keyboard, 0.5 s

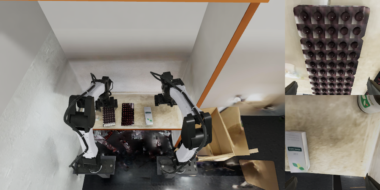R 141 800 484, -1 98 19, 100 -1 8, 91. L -222 891 495, 0 100 -6, 98 1 17, 91. Camera 1310, 0 82 57, 100 -1 0

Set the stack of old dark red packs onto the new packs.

L> a2 f24 s1
